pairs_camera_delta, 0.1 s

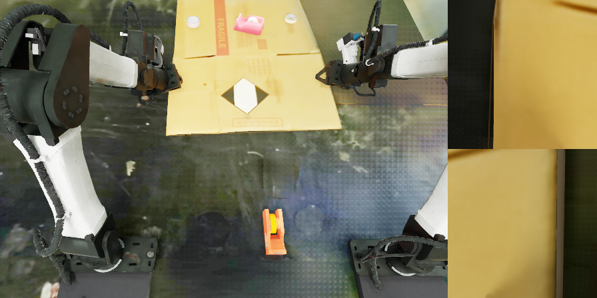R 316 -225 769, -38 -17 91, 92 7 39, 42. L -155 -208 751, 26 -20 94, 93 -20 -30, 42. Camera 596, 2 -46 -89

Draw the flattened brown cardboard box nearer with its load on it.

R: position x=-3 y=-6 z=+1 rotation rx=+0.8 ry=+0.1 rz=+0.1 grip=-2 | L: position x=+4 y=-12 z=+6 rotation rx=-0.5 ry=+0.0 rz=+0.2 grip=-1
